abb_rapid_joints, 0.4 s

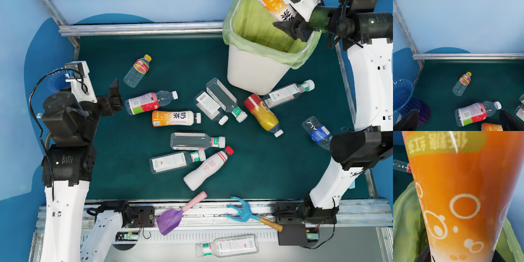R joints 2 117 131 -52 -39 -51, 526 -189 353, 60 63 -49, 80 -47 38, 50. L joints 1 55 58 -23 1 0, 339 311 332, 93 2 -36, 2 -100 0, 89. Camera 24 55 878, 31 0 -95, -2 -100 -1
T_ROB_R: MoveAbsJ [2.4,116.7,131.2,-51.9,-38.7,-51.4], vmax, fine, tool0;
T_ROB_R: g_MoveTo 49.6;
T_ROB_L: MoveAbsJ [1.1,54.9,57.6,-23.5,0.6,-0.4], vmax, fine, tool0;
T_ROB_L: g_MoveTo 89.1;

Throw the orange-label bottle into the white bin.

T_ROB_R: MoveAbsJ [1.3,119.2,133.2,-45.2,-41.8,-49.0], vmax, fine, tool0;
T_ROB_R: g_MoveTo 43.3;
T_ROB_L: g_MoveTo 89.6;
